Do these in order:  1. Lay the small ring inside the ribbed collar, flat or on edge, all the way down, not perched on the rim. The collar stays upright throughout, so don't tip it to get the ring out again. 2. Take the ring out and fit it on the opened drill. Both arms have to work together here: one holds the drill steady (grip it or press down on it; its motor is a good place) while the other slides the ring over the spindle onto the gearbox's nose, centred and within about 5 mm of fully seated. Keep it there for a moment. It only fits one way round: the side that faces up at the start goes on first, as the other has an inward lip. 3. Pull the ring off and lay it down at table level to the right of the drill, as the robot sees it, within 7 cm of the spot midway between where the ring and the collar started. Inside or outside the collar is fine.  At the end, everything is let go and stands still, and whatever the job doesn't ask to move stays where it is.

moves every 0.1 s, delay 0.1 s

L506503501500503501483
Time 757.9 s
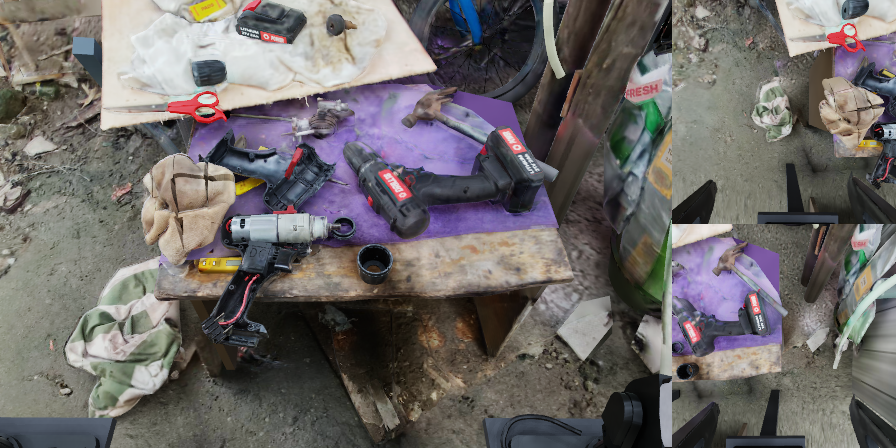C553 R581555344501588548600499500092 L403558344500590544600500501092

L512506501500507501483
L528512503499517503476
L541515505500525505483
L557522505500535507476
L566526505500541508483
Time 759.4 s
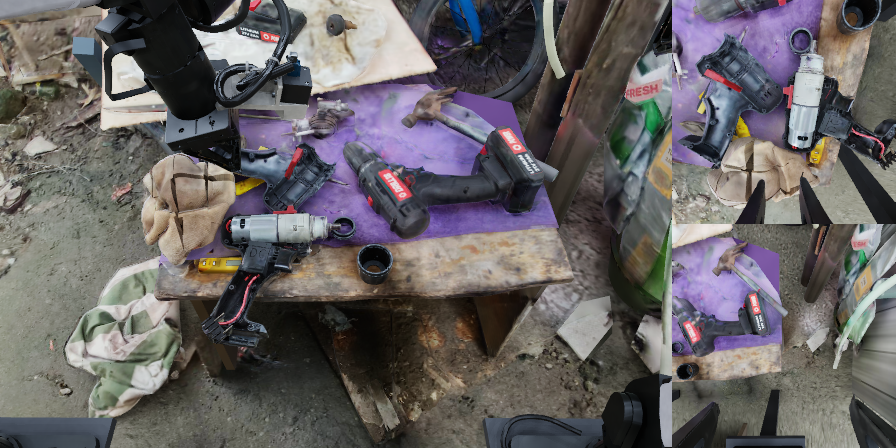C553 R581555344501588548600499500092 L474597350519598509509507401022

L576543508500549502500
L570547506500546502500
L554540504500537500500
L542532504500529499500
L526516503500519498500
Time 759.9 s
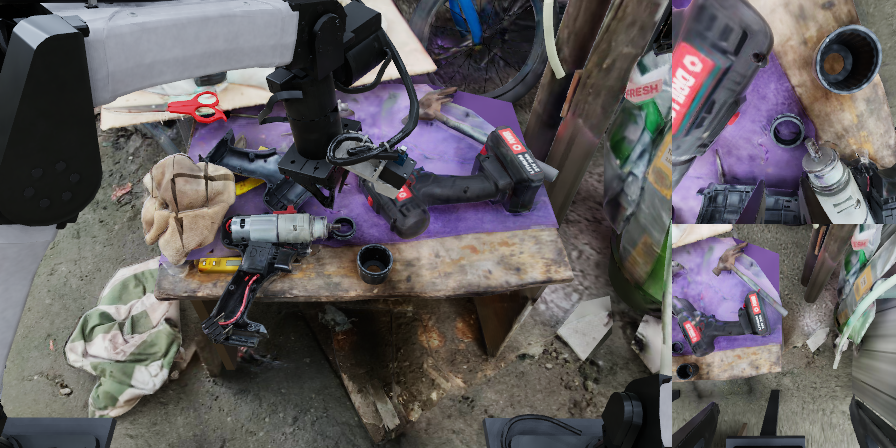C553 R581555344501588548600499500092 L500619353513599495454502411022

L518506502501511496500
L512498501501506496500
L510495500500504496500
L510496499500503496500
L510496500500503496500
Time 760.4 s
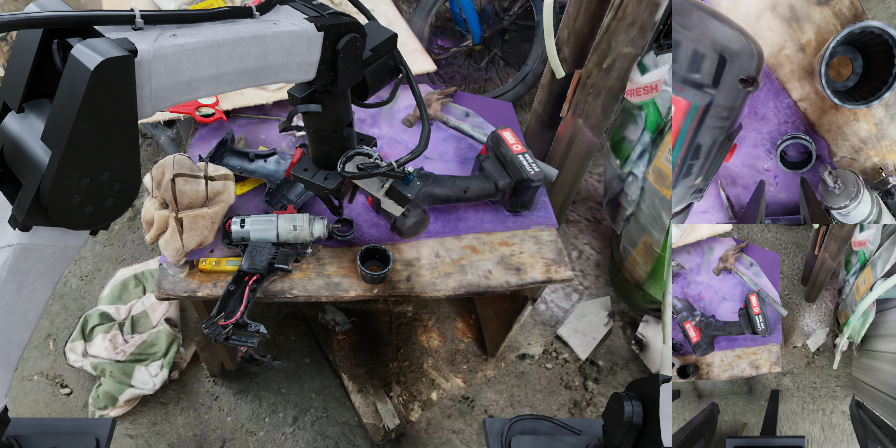C553 R581555344501588548600499500092 L503624353512599493445501417022

L510496499500502496500
L510496500500502496500
L509496500500501497500
L507497500
L504499499
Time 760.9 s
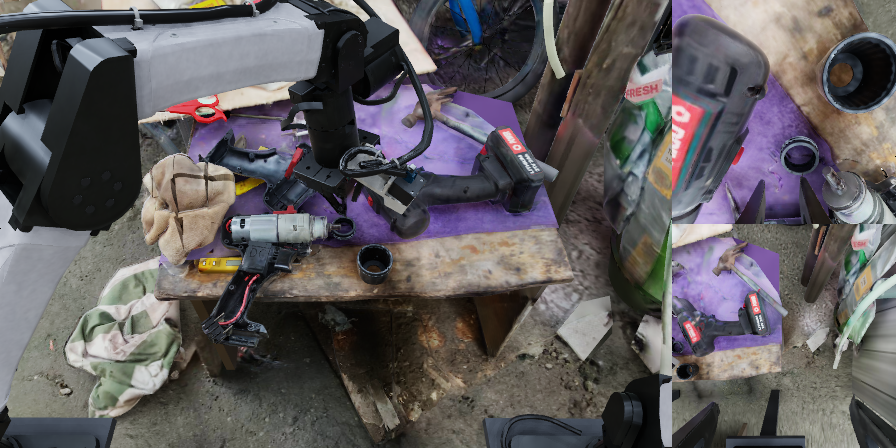C553 R581555344501588548600499500092 L505623354514599493444503418022

hold
hold
hold
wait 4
L501501501
L501503502501500500500
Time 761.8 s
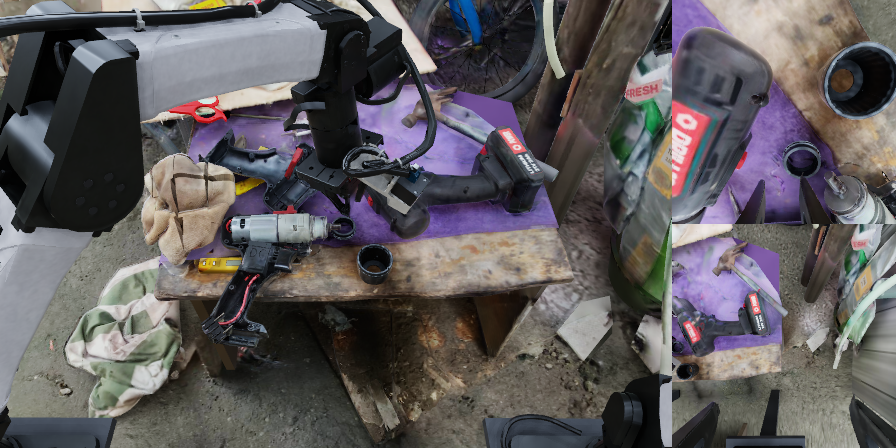C553 R581555344501588548600499500092 L506623353515599493443503418022

L500510501500500501500
L499515500499500502500
L498517499498500503500
L497516498498500503500
L498512499
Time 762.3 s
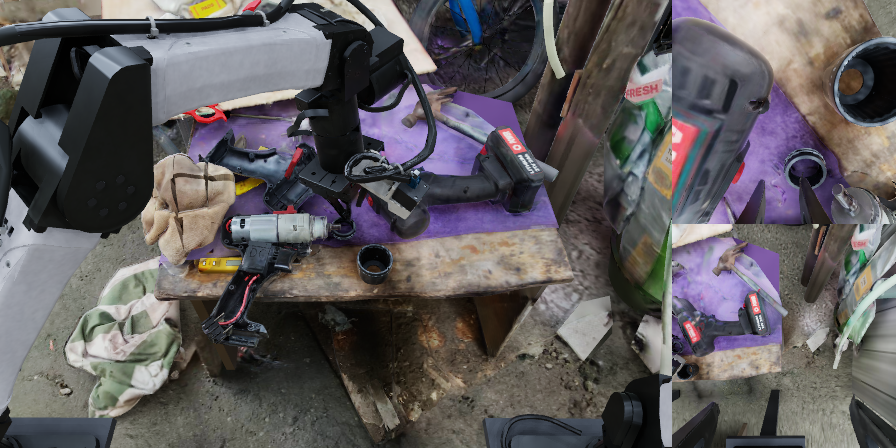C553 R581555344501588548600499500092 L506627354514599492443501418022

L498509499499500501500
L497511498499500502500
L496512497498500503500
L497512497498500502500
L498510497
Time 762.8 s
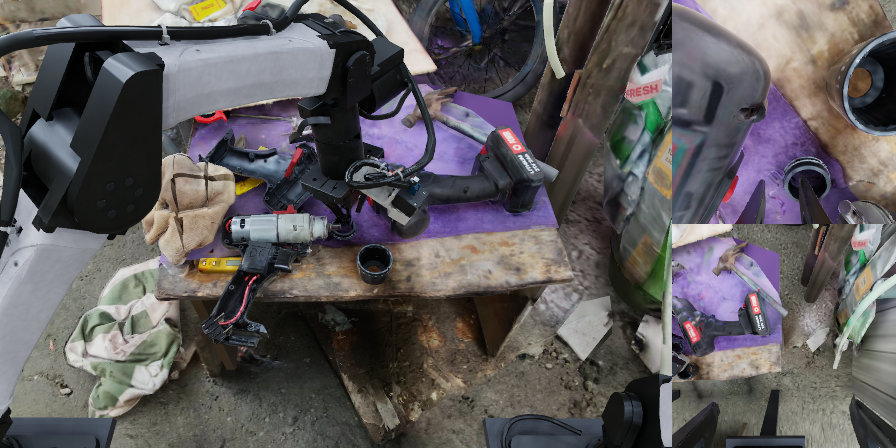C553 R581555344501588548600499500092 L506629354513599491443499418022

L498507498
L498505498
L497505497
L497505497
L497505497
L497505497
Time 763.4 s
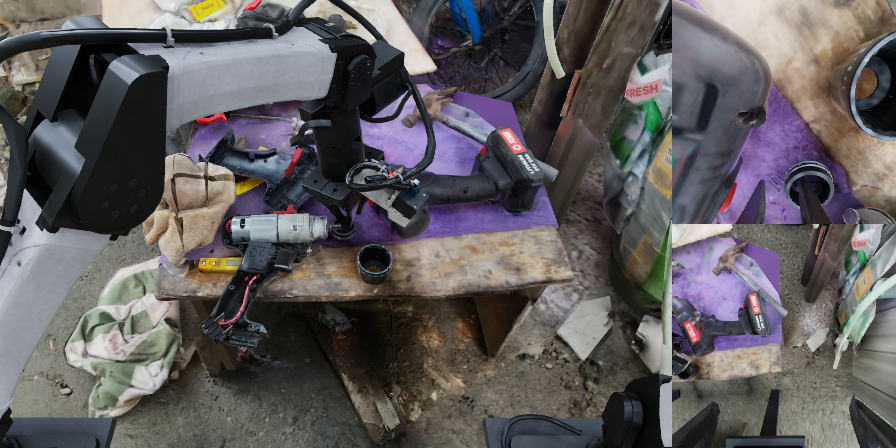C553 R581555344501588548600499500092 L506630354513599491443500418022

L497505497
L498504498
L498503498
L499502499
hold
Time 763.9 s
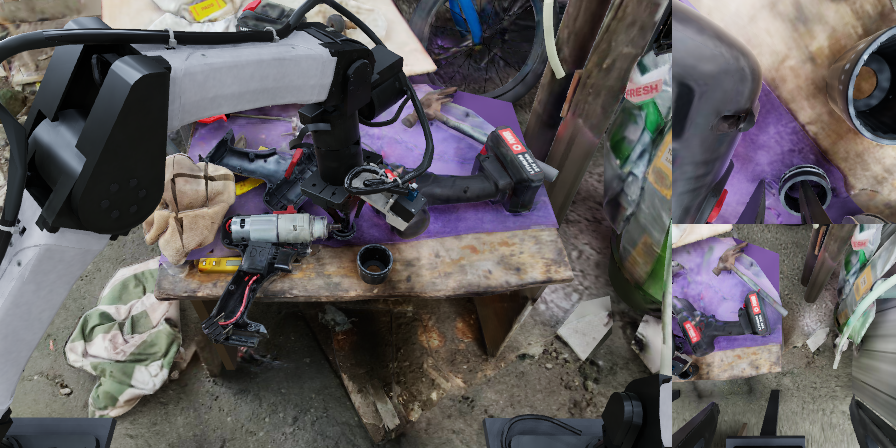C553 R581555344501588548600499500092 L505631353512599490443498418022

hold
hold
L500500500499500500478
L500500499499500501478
L500500499500500501494
L500500500500500500494
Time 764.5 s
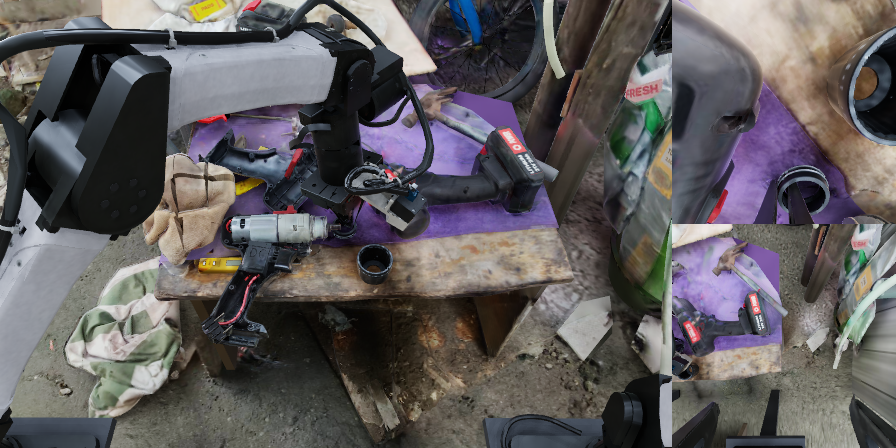C553 R581555344501588548600499500092 L505631353512599490443498418006

L500500501500500500494
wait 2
L502496504502500499494
L503492507504500499494
L504479509507500496494
L506466512510500494494
L506445513513500491494
L507425513516500488494
L507415512517500487494
L505416511517500487494
L503435508512498490494
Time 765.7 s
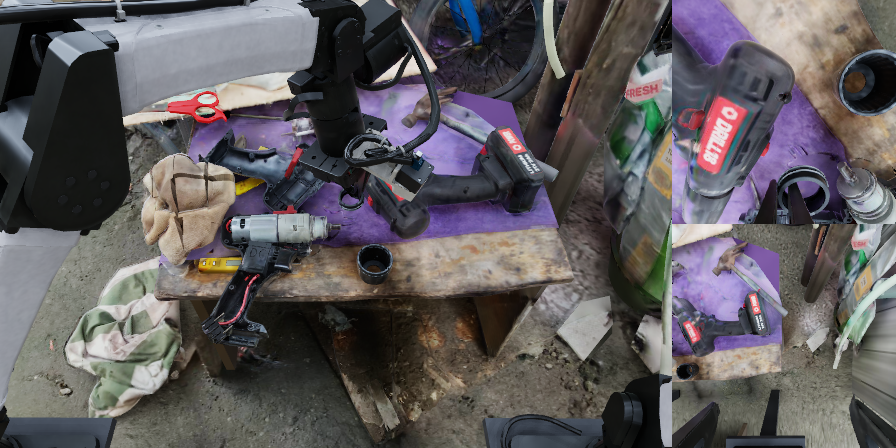C553 R581555344501588548600499500092 L508616356522598500444513418006

L502449507509497492494
R498501500500500501489 L502462504502489491494
R496502500499500501489 L501467503497481489494
R487508502497499504478 L502468500488468486494
R478514503495498507483 L502471498481459483494
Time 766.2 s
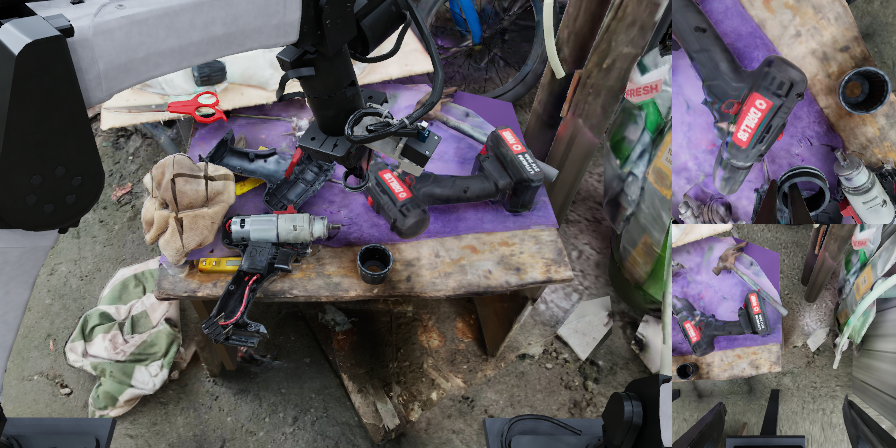C553 R580555344501588547600500500077 L509609356527596503452516414006

R463523504491497512476 L502474497475451480494
R452529506489497517484 L499477496471446480494
R443533507487497520476 L499477493468443479494
R439534508487497522483 L500477491466443479494
R437533508487498523486 L499476490464442479494
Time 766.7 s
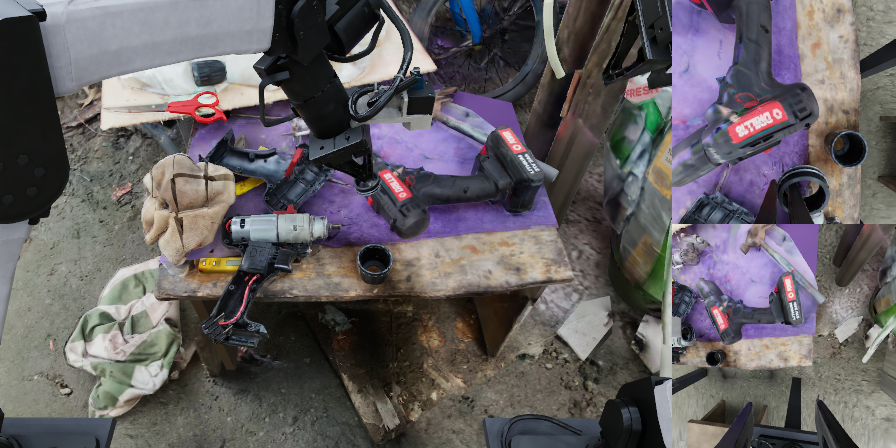C553 R565565346485592535599514505038 L511609355546589495510490401006

R436533506486498523494 L498477490462442480494
R435532505485498524500 L497478491461442480494
R435532504484497524500 L497479492460443480494
R435532503484497524500 L496480492461445482494
R435531502483496524500 L494482493462447483494
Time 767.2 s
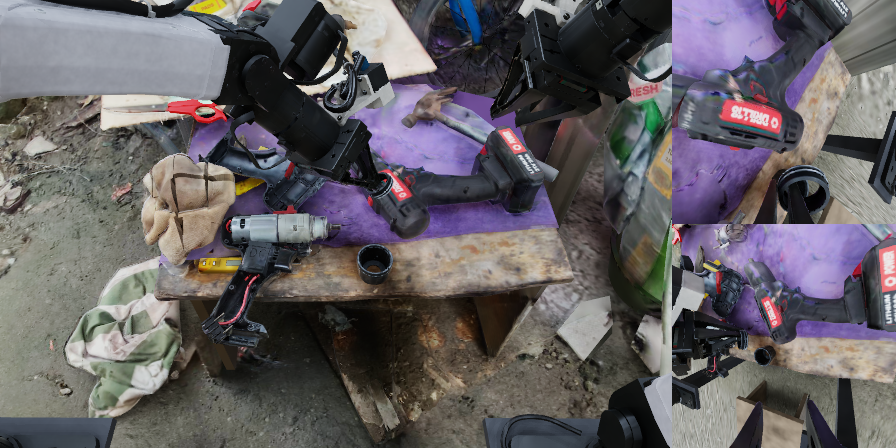C553 R542580350459590518591540506028 L513609352568574501560446441006

R441526500484497521500 L494482495468455485494
R448522499486497519500 L494483497474462488494
R461514497489498515500 L495483499483474492494
R472508496491499512500 L496482501491483495494
R482503496494499508500 L496481503497489496494
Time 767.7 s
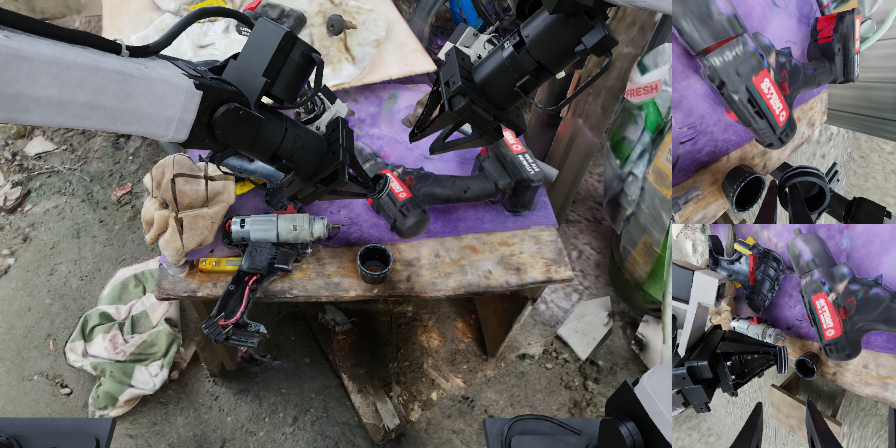C553 R524591352441581503581559501028 L511609350574567509567426496006

R488501497496499506500 L497480504501493497494
R491500497497499504500 L497480504503495497494
R492501497498499503500 L497480504505496497494
R493501498498499503500 L498483503504497498494
R493501498498499503500 L498491502502498499494
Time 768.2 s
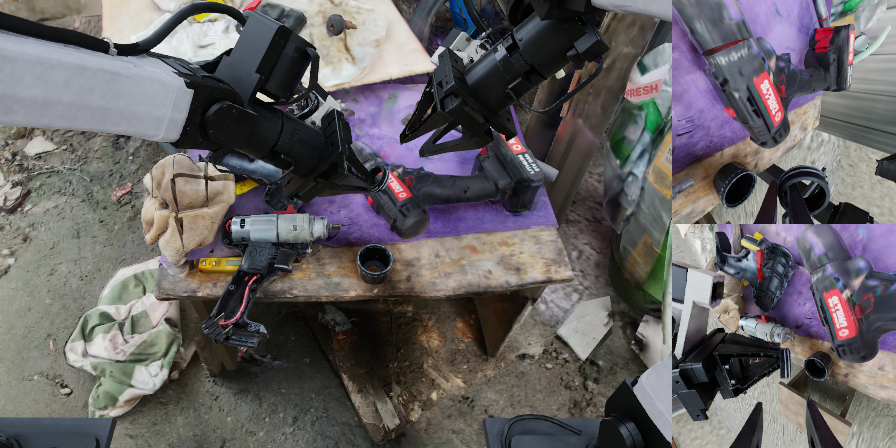C553 R521592352438578501578562500028 L511606351575565513565424502006

R495501498 L499498501
R496501499
R498500499
hold
hold
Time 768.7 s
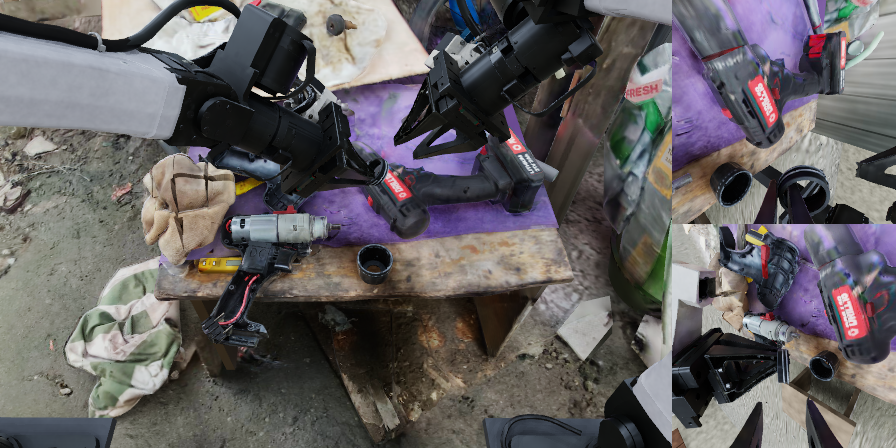C553 R520592352436577499577564499028 L511604351575564515565424502006

hold
R498503500
R495506500
R492510499500499500500
R492511499
R493511499
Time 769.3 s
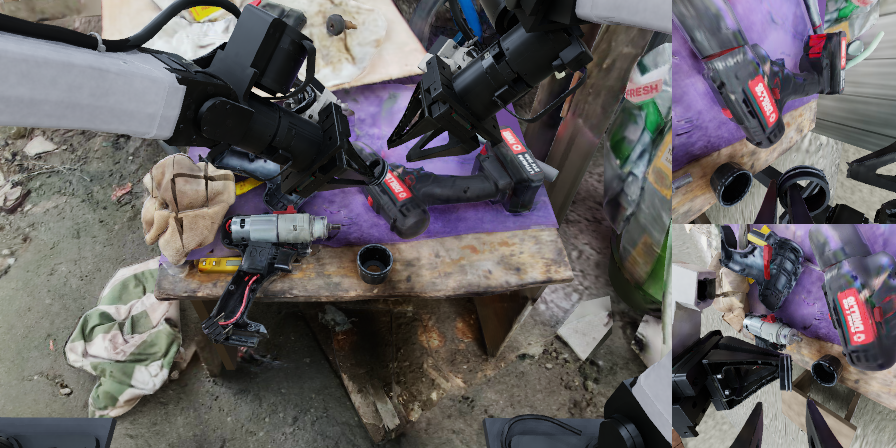C553 R518594352435576500576565501028 L511604351575564515565424502006

R494509499500500499500
R495508499
R498505499
R499506500500500499500
R498507501
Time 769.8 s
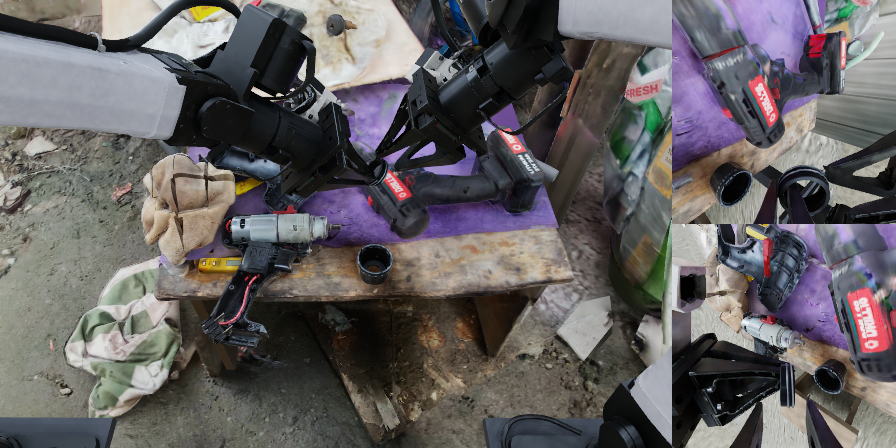C553 R515597351435576499576565501028 L511604351575564515565424502006

R497507501
R498505500
R500503500
R501502501
R502502501
